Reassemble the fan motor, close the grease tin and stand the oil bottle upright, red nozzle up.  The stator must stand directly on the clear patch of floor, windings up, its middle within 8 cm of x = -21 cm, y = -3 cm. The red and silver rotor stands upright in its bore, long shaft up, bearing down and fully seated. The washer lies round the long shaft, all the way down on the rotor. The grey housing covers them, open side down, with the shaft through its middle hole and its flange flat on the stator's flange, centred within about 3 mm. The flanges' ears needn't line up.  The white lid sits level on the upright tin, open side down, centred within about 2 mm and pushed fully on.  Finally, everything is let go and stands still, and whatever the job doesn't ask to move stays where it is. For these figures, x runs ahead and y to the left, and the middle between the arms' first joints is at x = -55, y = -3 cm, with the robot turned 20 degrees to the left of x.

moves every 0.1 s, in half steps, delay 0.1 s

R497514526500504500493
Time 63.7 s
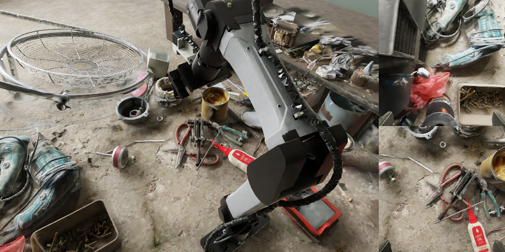C548 R497598368475589538582499557093 L381597292473588539581500558094

R492528552500508500493
R489540578502510501500
R490530567504510501500
R491524571507510502493
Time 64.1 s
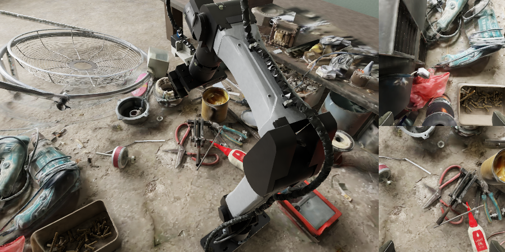C548 R495603374477590536583499555087 L381597292473588539581500558094

R488518576509512504493
R488528589507514504500
R491522571507512504500
R492524573507512504492
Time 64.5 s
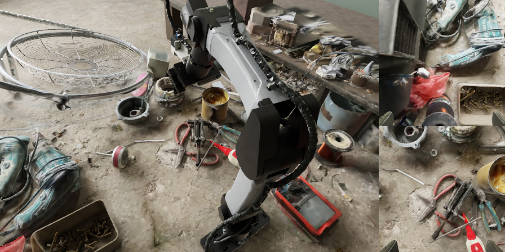C548 R494608384478590537586499552081 L381597292473588539581500558094

R490522576509512504492
R488530591507514504500
R492522573507512502500
R492516575509512504493
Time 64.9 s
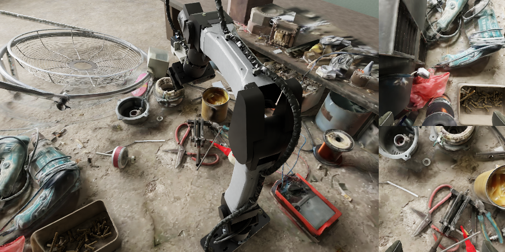C548 R492615393480590538588500548073 L381597292473588539581500558094

R490508582514514504493
R488514597514514504500
R491510579511512503500
R493512579509512504492
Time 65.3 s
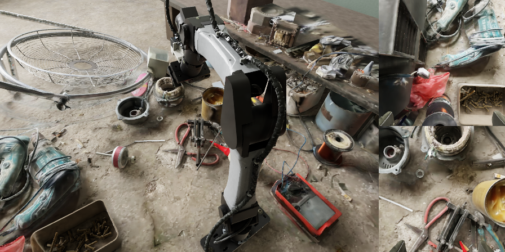C548 R490621403481590539590500544067 L381597292473588539581500558094

R492510581511514503492
R490512590512514505500
R492512575509512504500
R496510566509512504493
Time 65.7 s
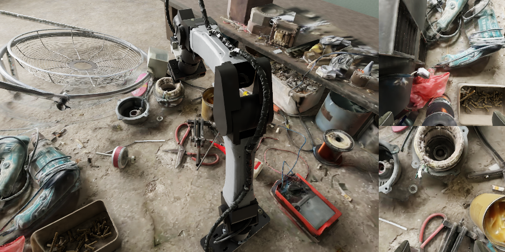C548 R489626413483590541592499540059 L381597292473588539581500558094

R496502559509512504493
R496500559509510504500
R497502555509510504500
R499502546507508502500
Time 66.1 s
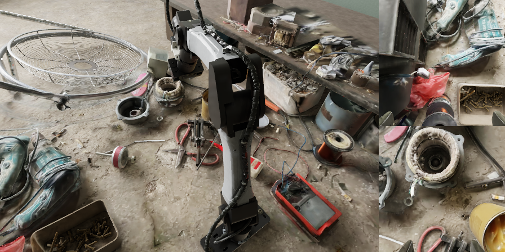C548 R488629420484589542593500536053 L381597292473588539581500558094

R501500539507508502500
R498496538507506502500
R500496535507506502500
R500498535507506502500
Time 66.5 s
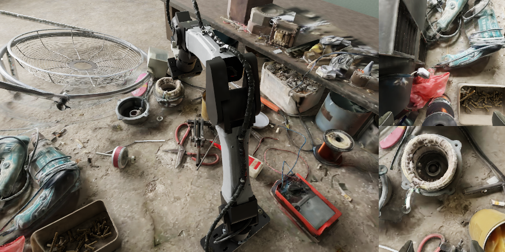C548 R487631424485589543594500535053 L381597292473588539581500558094

R501500533507506502500
R502498529507506502500
R503494524507506502500
R502490522507504502500
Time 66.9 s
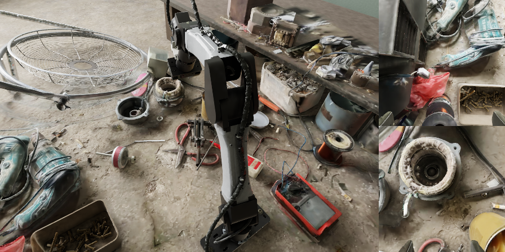C548 R487632426485589543594500534053 L381597292473588539581500558094

R502490520506504500500
R502490520506504500500
R502492520506504500500
R501494518504504501500
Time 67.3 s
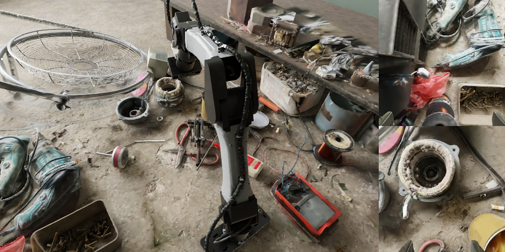C548 R487632426485589544594499533053 L381597292473588539581500558094

R501494516
R501494516
R501494516
R501492516
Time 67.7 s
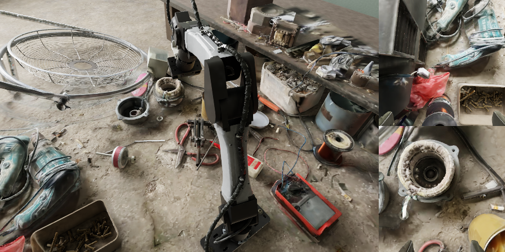C548 R487632427485589544594499533053 L381597292473588539581500558094

R501492516
R502494514
R501496512
R501496512
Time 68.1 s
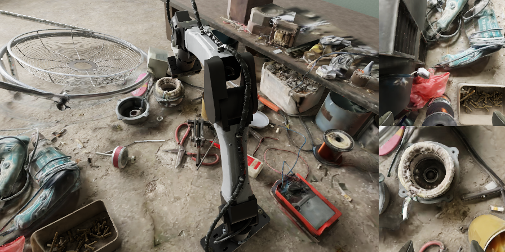C548 R487631427485588545594499533053 L381597292473588539581500558094

R501496512
R501496512
R501496512
R501496512
R501496512
R501496512
R501496510
R502496508
R502498506
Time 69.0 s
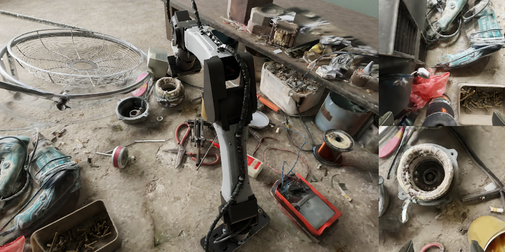C548 R487631428486588545595499532053 L381597292473588539581500558094

R502498506
R502498506
R498516528
R494534552505502503500
R493546562
R494552566
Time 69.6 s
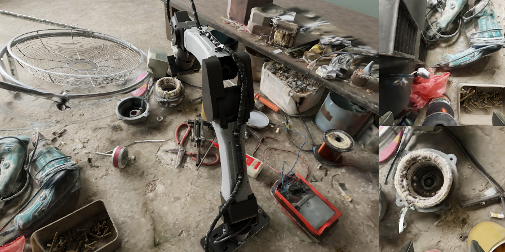C548 R486634432486588546595499531053 L381597292473588539581500558094

R491546571507502502500
R488534568509502504500
R489542563509502504500
R488550562507500504500
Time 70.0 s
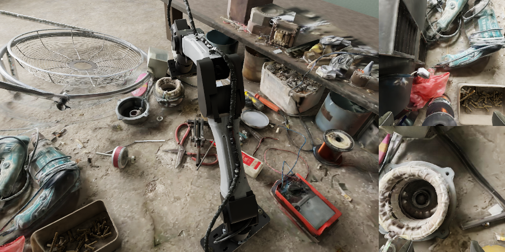C548 R485644442486587546595499530053 L381597292473588539581500558094

R493538548507500502500
R496540537
R495540526
R493544525507500502500
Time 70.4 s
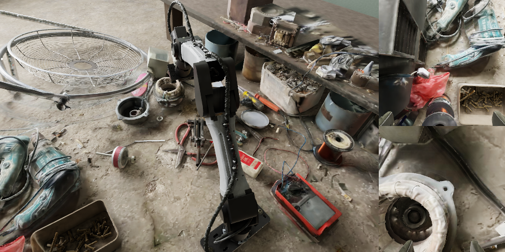C548 R484652448486587548596499529053 L381597292473588539581500558094

R493558521
R497552511
R499536504
R499518502500500500460
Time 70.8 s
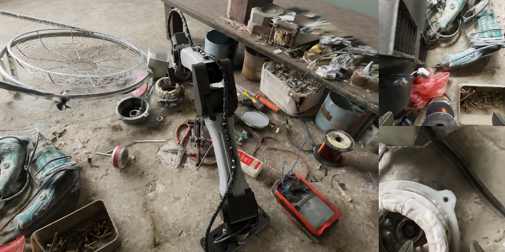C548 R484658451486586549596499529053 L381597292473588539581500558094

R499510502501500502460
R500510500500500500466
R506512498499498498484
R506512498498498499485
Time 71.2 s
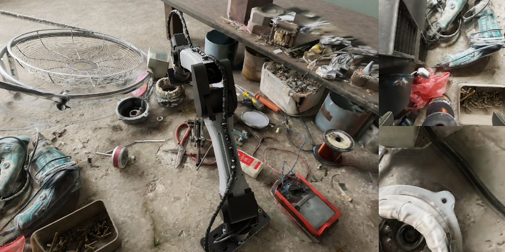C548 R483658451486585550596500529016 L381597292473588539581500558094

R504512499498498499485
R497478511507498504490
R492446523519498509490
R485414535529498513490
R480382547538496516490
R475350559548496522490
R475352557548496522490
R475352557546496522490
R475354557545496520490
R475352557546496522490
R475352557546496522490
R475352557546496522490
R475352557546496522490
R475352557545496520490
R475354557545496520490
R475356557545496520490
R472356556545496520490
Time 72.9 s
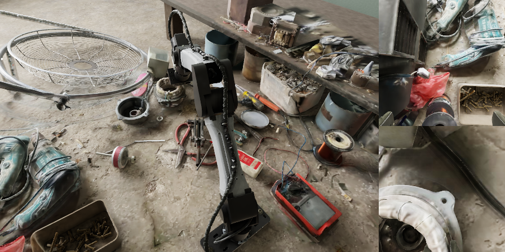C548 R484658451485585550596500528016 L381597292473588539581500558094

R470356554545496520490
R467356553545496520490
R500500500500500500490
hold
R499494502
R499494502
R489452520514498506490
R477410536529498513490
R472374541535496515490
R469336546543496519490
R469336546543496519490
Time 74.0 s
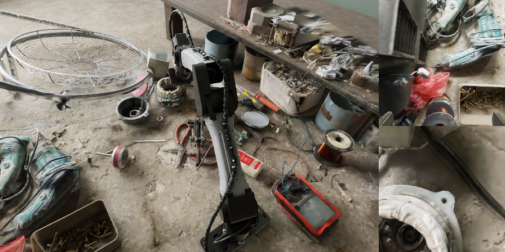C548 R484658451486586550596500528016 L381597292473588539581500558094

R468340549543496519490
R468346549543496519490
R469354544542496517490
R470360542540496518490
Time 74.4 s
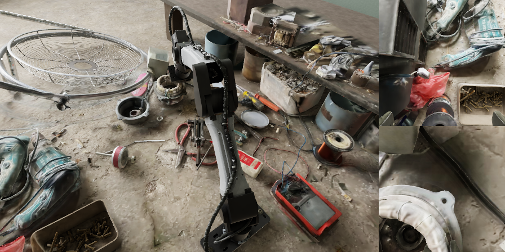C548 R484655452485585551596500528016 L381597292473588539581500558094

R470364542540496518490
R470364542540496518490
R470364542540496518490
R470364542540496518490
R470364542540496518490
R472366541540496518490
R478332531538496516490
R481340528537498514490
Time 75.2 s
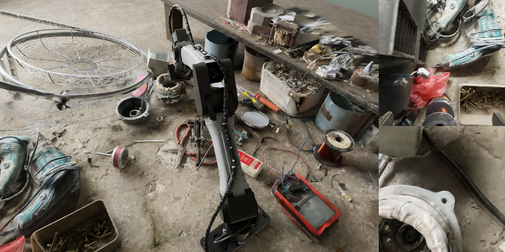C548 R483653453484584552596501528016 L381597292473588539581500558094

R484354525533498513490
R490348509529498513490
R494344485522498510490
R497336461517496508490
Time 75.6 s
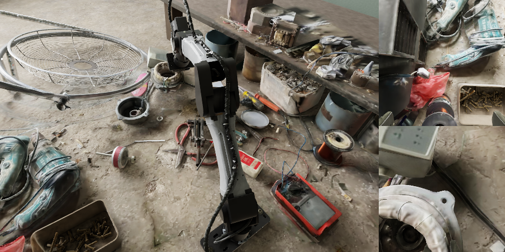C548 R482641454481580558596501529016 L381597292473588539581500558094

R496356466517496508490
R495378452519494507490
R489406441519490507490
R485436425516488506490
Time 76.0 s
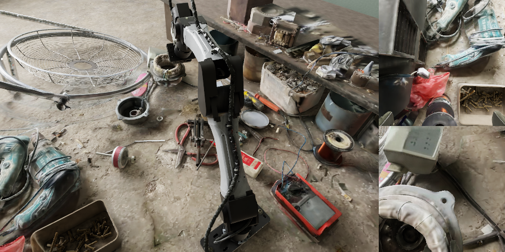C548 R484628447481580558596501530016 L381597292473588539581500558094

R477460419514484504490
R468472426514482506490
R464476433517482508490
R467472437519482509490
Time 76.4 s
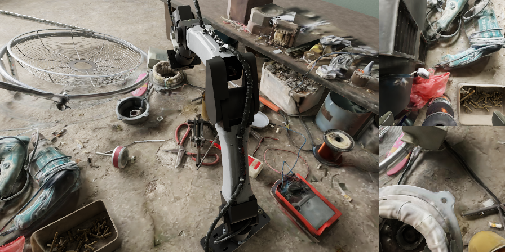C548 R485627430480582553594501534016 L381597292473588539581500558094

R470470438521482509490
R472470437519484509490
R469474436519484509490
R469482434517482510490
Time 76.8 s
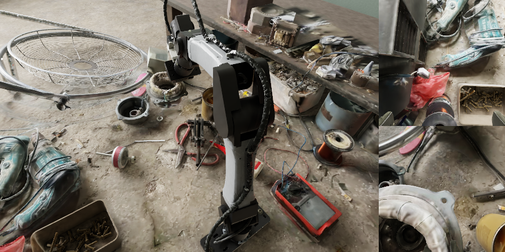C548 R484626416476582552591501541016 L381597292473588539581500558094

R466490431513482509490
R466496431510482507490
R464500431510482507490
R463504429509482508490
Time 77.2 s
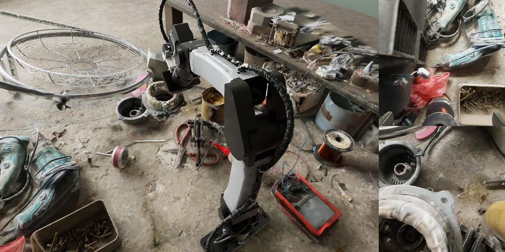C548 R482626402472582551588500547016 L381597292473588539581500558094

R461508428509482508490
R459512429509482508490
R457514429507482509490
R457516431506484507490
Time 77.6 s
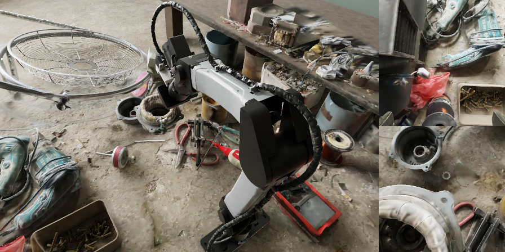C548 R479627387468581548583500555016 L381597292473588539581500558094

R457518435504486507490
R459520435504488507490
R460526434504490505490
R463532436504492505490
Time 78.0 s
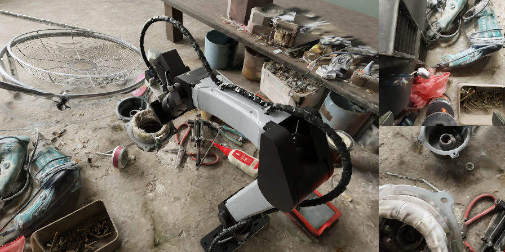C548 R473628373461581544576501565016 L381597292473588539581500558094

R462534440501494504490
R465550452501496504490
R469560465
R474566476503502503490
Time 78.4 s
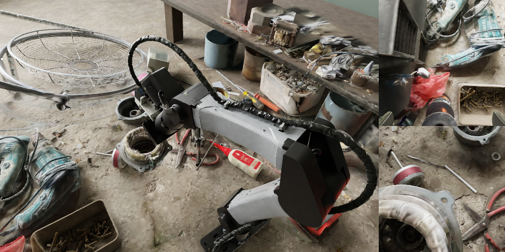C548 R469632360457582539570502571016 L381597292473588539581500558094

R479550493505506503490
R480540510508506506490
R477532523511508509490
R476532526511508509490
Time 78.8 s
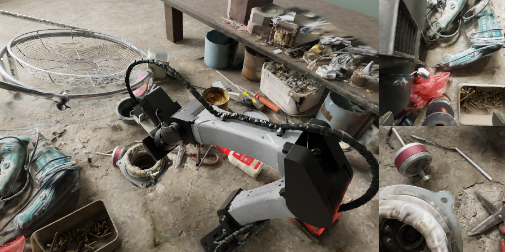C548 R469641354459584536569502572016 L381597292473588539581500558094

R477532521510506507490
R480532518508504506490
R480532516508504506490
R482534516505504505490
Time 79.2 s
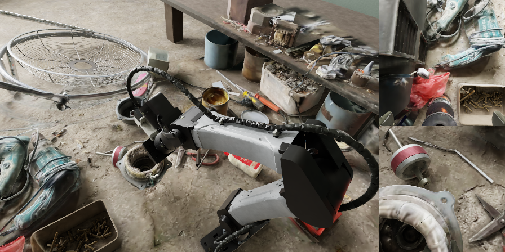C548 R469643355458582538569502572016 L381597292473588539581500558094

R482534516505504505490
R482534516505504505490
R482530516505504505490
R482526516505504503490
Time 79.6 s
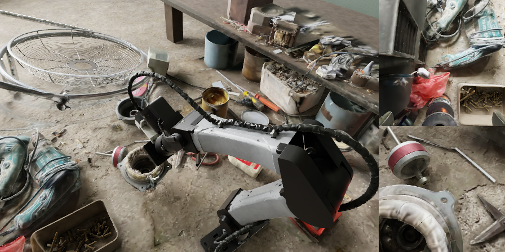C548 R469646355458582538569502572016 L381597292473588539581500558094

R482522516505504503490
R482522516505506503490
R484522517505506503490
R484522517503506503490
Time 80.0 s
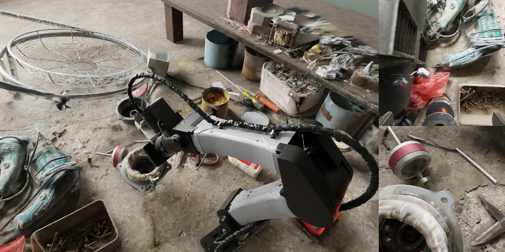C548 R468646354457582539569502572016 L381597292473588539581500558094

R486524516503506503490
R486524516502506501490
R486524516502506501490
R493546512501506498490
R502568508500506492490
R509590504498508486490
R516602499495508483490
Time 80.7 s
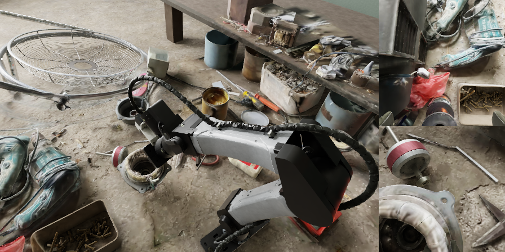C548 R469649354458582538569502572016 L381597292473588539581500558094

R518590499497508482490
R516576499498506486490
R515560502501506487490
R516560499499506488490
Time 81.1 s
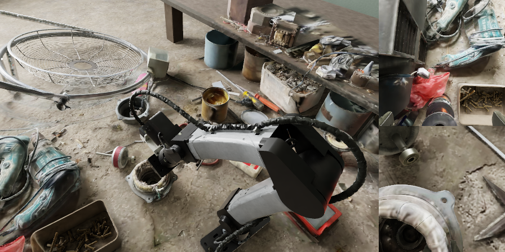C548 R472658352465587536570499571016 L381597292473588539581500558094

R527570492495504483490 L525510507509512502500
R534580486491504477490 L552522514520524503500
R534580486491504477490 L574526520528536504500
R534578486491504477490 L582510531538542508500
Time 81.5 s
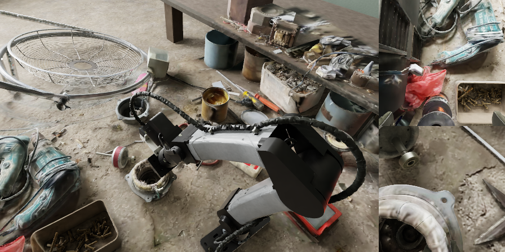C548 R471658353464586537570499571016 L385602292476588541584497554094

R535578486491504477490 L578502540542544509500
R535578486491504477490 L577506545542544509500
R535578486491504477535 L577510545541546507500
R535578486491504477535 L577508543541546507500
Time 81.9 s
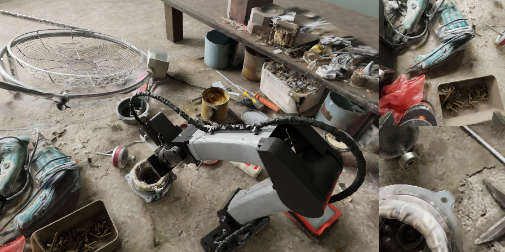C548 R471658353463585537570499571020 L399608294485580558593491536094

R539552483490504474526 L570502540541542507500
R562540468483504461500 L563498538540538507500
R566522462480502460500 L556494536535534507500
R555502466482498459500 L555494534533534507500
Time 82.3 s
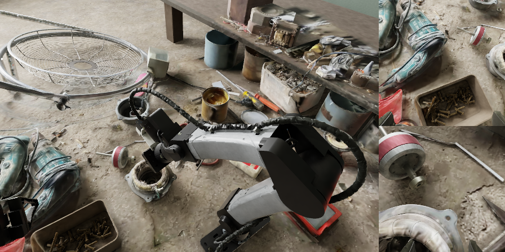C548 R467652356457580541571502570050 L410613297496570571598488517094

R546504466480492458500 L559496533533534507500
R544524465476490453500 L556496530533532507500
R527546470476480451500 L556498530533532505500
R507566473475472449500 L556498530535530505500
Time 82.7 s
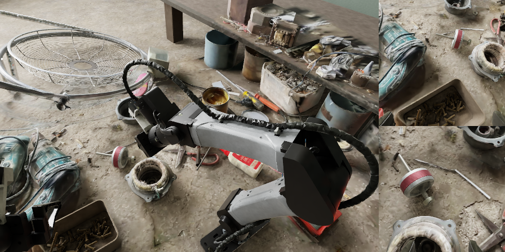C548 R463636358453577543570502572050 L419617300507561579599488501094

R495580476475468449500 L554500530532530503500
R486580479477464450495 L559504531532530503500
R480574481481462454495 L559502533534528503500
R480576481481462455500 L559504531534526503500
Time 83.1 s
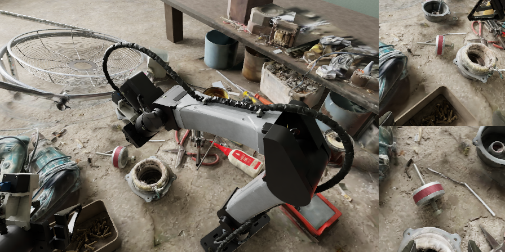C548 R454631360451579537560500580047 L428622303518552583598491485094

R476578482481460455500 L557506534536526502500
R478582481481460455500 L554504535536524502500
R480586481481462455500 L552502535536524502500
R503596474479472454500 L535486527530516502500
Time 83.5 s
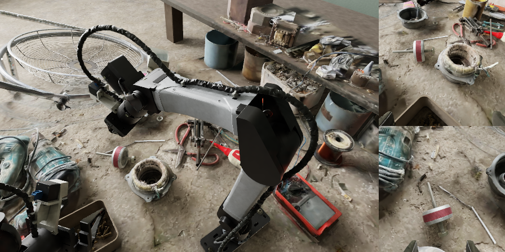C548 R442625363445578530546497589045 L438629306531544584595493469094

R511602472479474454495 L527478528530512502500
R515606473479478454495 L524478526527510501500
R514606475479478454500 L527492521523512502500
R516608475479480454500 L522494519519510501500
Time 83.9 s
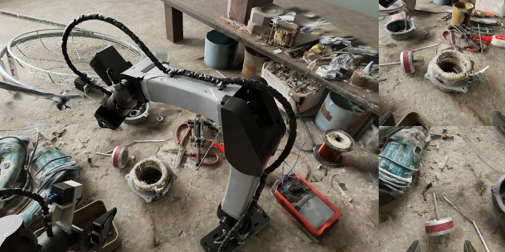C548 R436622365443578526536496593041 L443631309537537585592496461094

R521610473479482454500 L516486518519506501500
R523614473479484454500 L515482516519506501500
R525614472479486456500 L515484515517506501500
R525616472479486456500 L512488513515504500500
